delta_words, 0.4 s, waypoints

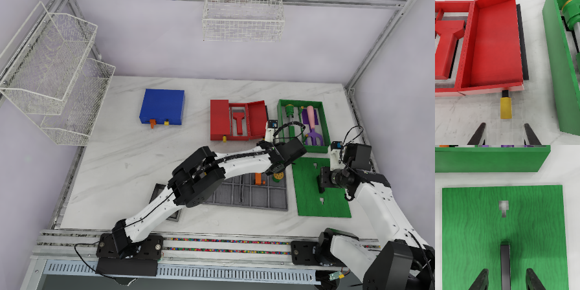R 398 782 342, 6 89 46, 100 -4 -6, 34. L 203 802 479, 1 64 77, 100 0 -2, 32. Camera 853, 2 86 51, 100 -2 0

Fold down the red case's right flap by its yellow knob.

R left 2 down 8 near 8 tipnear 1 ccw 1 open 1 L right 0 tipaway 0 close 1
